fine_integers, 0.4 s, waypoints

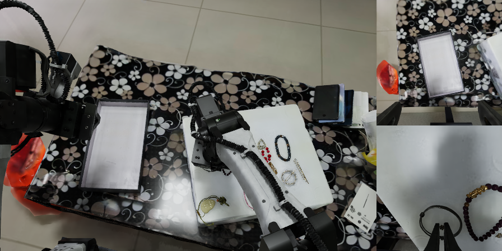R 308 -25 114, 5 4 -100, 4 -100 -4, 6. L 274 274 322, 49 1 -87, -1 -100 -2, 94. Camera 63 -19 812, 44 10 -89, 22 -97 0
30756,-2470,11428,-30990,-639,-828,626,27408,27426,32242,-30249,243,-7943,9387

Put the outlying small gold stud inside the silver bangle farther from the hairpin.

30873,-2513,11552,-30816,-382,-1338,102,27394,27422,32251,-30252,242,-7947,9400
